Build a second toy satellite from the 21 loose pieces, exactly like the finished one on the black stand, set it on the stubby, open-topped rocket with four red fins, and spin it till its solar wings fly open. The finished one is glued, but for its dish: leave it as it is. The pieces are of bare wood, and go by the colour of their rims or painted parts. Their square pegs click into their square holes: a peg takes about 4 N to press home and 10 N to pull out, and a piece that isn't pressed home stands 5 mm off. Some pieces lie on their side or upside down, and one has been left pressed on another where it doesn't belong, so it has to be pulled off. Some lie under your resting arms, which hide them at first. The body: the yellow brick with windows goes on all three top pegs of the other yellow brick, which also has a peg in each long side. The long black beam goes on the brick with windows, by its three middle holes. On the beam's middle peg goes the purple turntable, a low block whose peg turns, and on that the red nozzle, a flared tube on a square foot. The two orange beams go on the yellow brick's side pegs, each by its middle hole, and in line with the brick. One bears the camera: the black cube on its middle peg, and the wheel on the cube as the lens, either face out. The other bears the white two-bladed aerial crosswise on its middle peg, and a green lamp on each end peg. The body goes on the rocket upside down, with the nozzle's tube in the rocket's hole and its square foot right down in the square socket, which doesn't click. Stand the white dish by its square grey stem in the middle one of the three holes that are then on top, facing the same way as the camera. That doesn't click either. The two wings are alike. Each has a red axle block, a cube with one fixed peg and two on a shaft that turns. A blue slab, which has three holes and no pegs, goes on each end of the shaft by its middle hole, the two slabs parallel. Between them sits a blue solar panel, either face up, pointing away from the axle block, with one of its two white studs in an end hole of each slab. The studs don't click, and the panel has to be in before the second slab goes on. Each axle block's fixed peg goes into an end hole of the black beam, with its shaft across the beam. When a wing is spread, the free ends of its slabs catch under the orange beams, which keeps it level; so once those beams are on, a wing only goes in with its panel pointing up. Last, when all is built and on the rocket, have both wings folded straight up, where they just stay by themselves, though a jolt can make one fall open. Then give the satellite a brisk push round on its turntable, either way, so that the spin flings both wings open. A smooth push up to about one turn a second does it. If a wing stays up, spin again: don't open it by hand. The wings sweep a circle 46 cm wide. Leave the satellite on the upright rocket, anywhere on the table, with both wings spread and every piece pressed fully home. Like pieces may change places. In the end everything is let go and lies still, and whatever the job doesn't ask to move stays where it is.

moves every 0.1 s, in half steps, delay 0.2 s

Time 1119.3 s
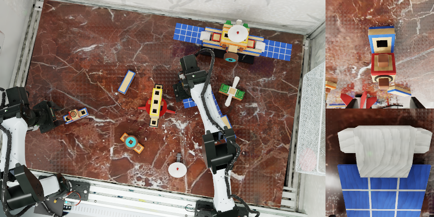C580 R528840328499600506598500522085 L408820302547587518463501593047

R500504500
R500504500500500500492
R500502500500500500492
hold
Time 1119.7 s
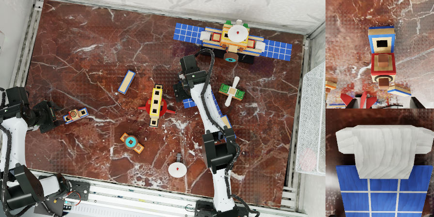C580 R527841328499600506598500522081 L408820302547587518463501593047

hold
hold
hold
R502502500500500500460
R502502498498500500460
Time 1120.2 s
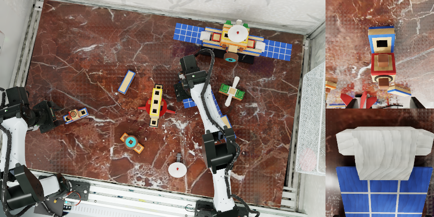C580 R527841328499600506598500522077 L408820302547587518463501593047

R500502500500500500460
R500502500500500500460
R502502500500500500460
hold
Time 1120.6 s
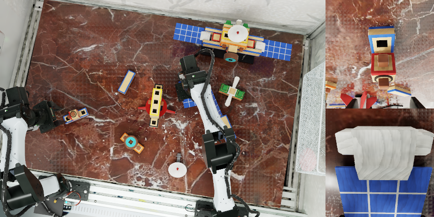C580 R527841328499600506598500522066 L408820302547587518463501593047

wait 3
R496464499502500502490 L511502490503518508500
R493428497503500506490 L522502482508534513500
R502402471501498508490 L533496477517556520500
R508378450500498510490 L542490471526572524500
R507360414501496518490 L542478473533582527500
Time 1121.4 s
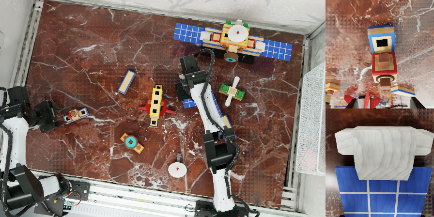C580 R527840327498600505598501522066 L411821301546587515474497597047

R505356386500494524490 L540472473537588531500
R493372363495490535490 L540476472535590531500
R478390356491486546490 L538476474537592529500
R457414353489484560490 L537476476537592529500
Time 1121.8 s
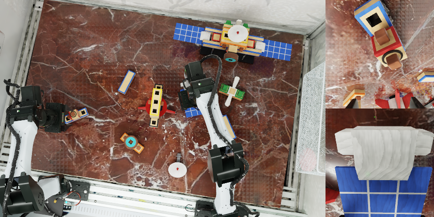C580 R529823311490599502597509523066 L419817298541590512516479596047

R442428351487482573490 L537476476537594529500
R430434349489482583490 L537474476539594528500
R422430352491482588490 L537474478539594526500
R409432370496478590490 L535474478538594524500
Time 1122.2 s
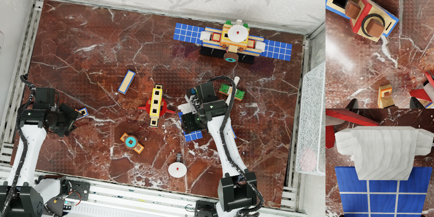C580 R524816286463592490589538526066 L426814295536593510560469574047

R398434392500476589490 L535474480538596524500
R388446432503472583490 L536474482540596524500
R382452458504468576490 L536474482540596524500
R396454480506470564490 L534472485542596524500
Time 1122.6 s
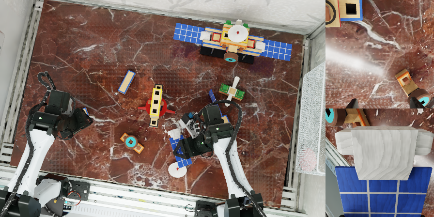C580 R513813266434572478566570527066 L434811292532594509588467533047

R413460487504476554490 L534472487542594522500
R446464494504486538490 L536470486542594522500
R467464499504492528490 L539470488542594520500
R482466501505498519490 L541468492544596520500
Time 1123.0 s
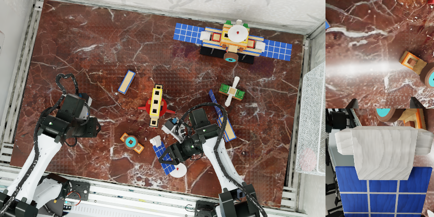C580 R500811263423555469545583535066 L441808288528595510595474484047

R488470500504498516490 L542468494547594519500
R488472500504498514490 L543472493545596519500
R490472500502498512490 L546478495542596520500
R492476499502498510490 L546474499544594520500
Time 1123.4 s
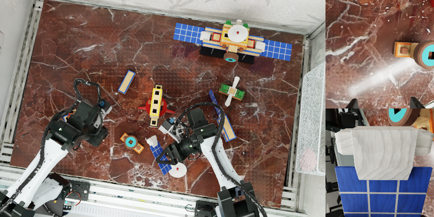C580 R499810263420552469541584535066 L448805285526596512577487438047

R494480499503498508490 L548474497544594520500
R496484501 L550474494545594519500
R498486500 L552472496545594517500
R500490502 L554470498547594517500
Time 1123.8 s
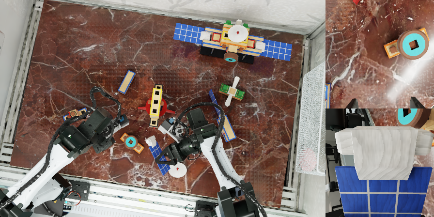C580 R498809263419549468537586536066 L456802282525596517540505409047

R500494500 L556470497547594517500
L558470497549594517500
L560468497549592517500
L562468496551592516500
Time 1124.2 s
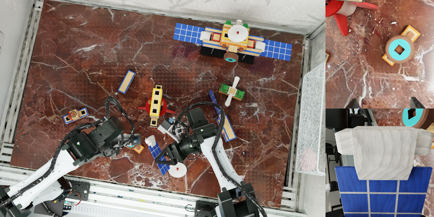C580 R498807263418548468536586537066 L464799279526594522494524403047

L564466494551592516500
L562464492553590516500
L562460492553590516500
L561462489550582512500
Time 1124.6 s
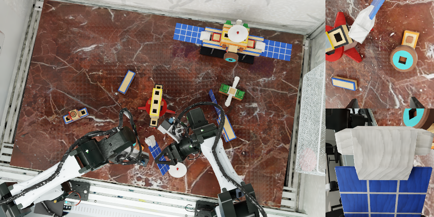C580 R498807263418548468536586537066 L473795276529592528449539423047

L561466487546576511500
L554480484537558506500
L548490482529544504500
L534494495520524499500
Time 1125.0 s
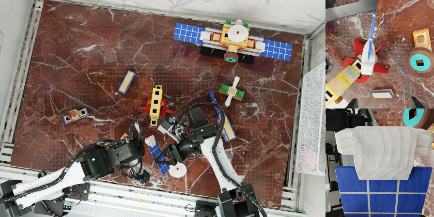C580 R498807263418548468536586537066 L481792272534588532422546457047

L521498507514512498500
L513500516510502496500
L509504517508498497500
L508504513508498497500
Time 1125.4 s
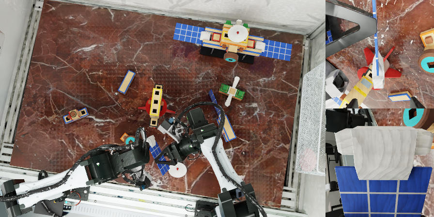C580 R498807263418548468536586537066 L484792271537587533418547467047

L506504511506498497500
L505506509
L503506508
L503506508
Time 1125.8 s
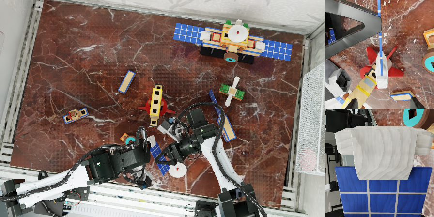C580 R498807263418548468536586537066 L485792272537586534418548468047

L503506508
L503504508
L503502506
hold
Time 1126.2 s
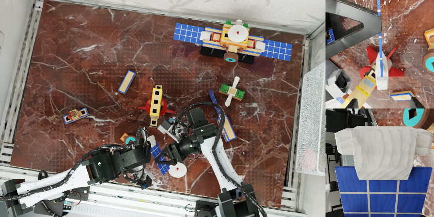C580 R498807263418548468536586537066 L485793272537586535419548468047

hold
hold
hold
hold
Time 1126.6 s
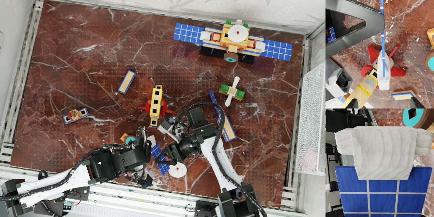C580 R498807263418548468536586537066 L485793273538585536419549468047

L502510502
L507520503
L513530508
L518536511500498500500
L521534515
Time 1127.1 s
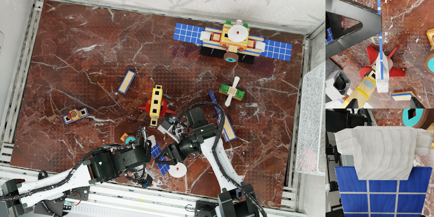C580 R498807263418549469537585537066 L485795273537586536419548468047

L521532515
L521526515
L523524515
L520520511
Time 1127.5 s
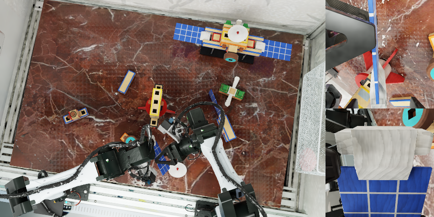C580 R498807263418549469537585537066 L488801275536586536418548467047

L516518510
L511510506
L507504505
L506500501500500498490
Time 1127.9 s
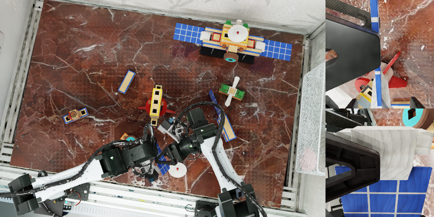C580 R498807263418549469537585537066 L489804277536586537419548467047

L504500499500500498490
L502502500498500500494
hold
hold
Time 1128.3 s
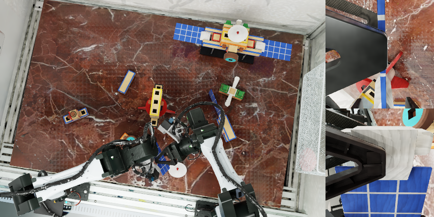C580 R498807263418549469537585537066 L490804277537585537419549467038

hold
L502498498500500500487
L502498498500500498487
L502498498500500500493
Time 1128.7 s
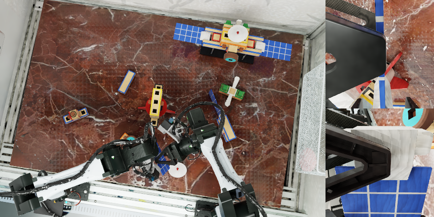C580 R498807263418549469537585537066 L490805278536586537419549467032

hold
hold
hold
L502498498500500500474
L500498500500500498474
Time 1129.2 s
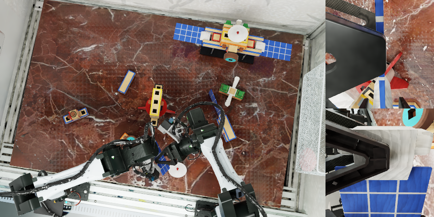C580 R498807263418549469537585537066 L490805278536586537419549467025

L500498500498500500485
L500498500498500500485
L500498498500500500485
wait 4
R502500500500500500517
R502500500500500500517
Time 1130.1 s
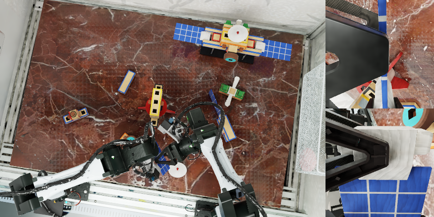C580 R498807263418549469537585537066 L490805278536586537419549467015

R502500500500500500516
hold
L504498501
L504496501
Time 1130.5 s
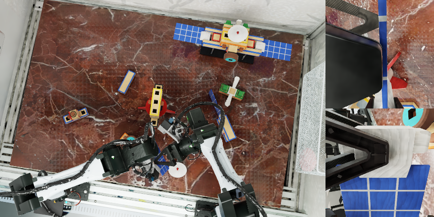C580 R498807263418549469537585537082 L490805277536586537419548467015

R510494502 L474482514493484497490
R519488507 L443470527485468496490
R530482512 L403470539476448500490
R535476519 L374474546470434501490
R537478517 L361490542464424504490
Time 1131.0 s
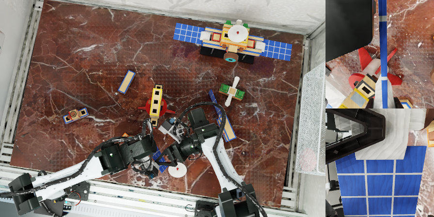C580 R500806263418548469536585538082 L484803282531588536424546454015

R538484512493500497500 L356506537460420506490
R527494504491498497500 L363524531457418509490
R516500500491498497500 L369532528457416509490
R506504497493498497500 L376544523457416507490
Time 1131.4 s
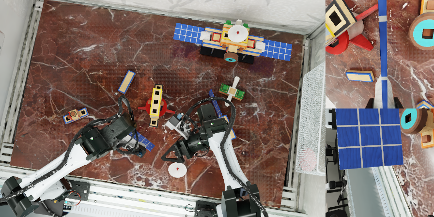C580 R505802266417548471536585539082 L462802292515594531450535420015

R502504500493498497500 L380558521456416505490
R502504502493500497500 L384568522460416502490
R503504504493500497500 L390572523464416500490
R501504504 L405578515465424499490
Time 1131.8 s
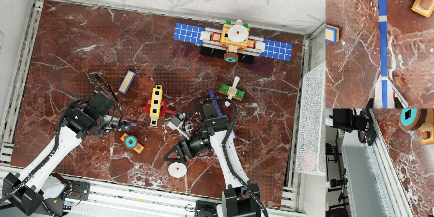C580 R506802265418548470536585539082 L442808300503598518493518402016

R500504502 L416578509469434499490
R500502502 L442568503477454497490
L460558500483470497490
L479544495490484498490
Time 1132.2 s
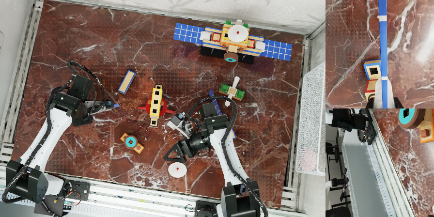C580 R506802266419549468537585537082 L427818304498600504530505405016

L489538492491494497490
L494528487494498499490
L496522486494500499490
L496518484492500499490
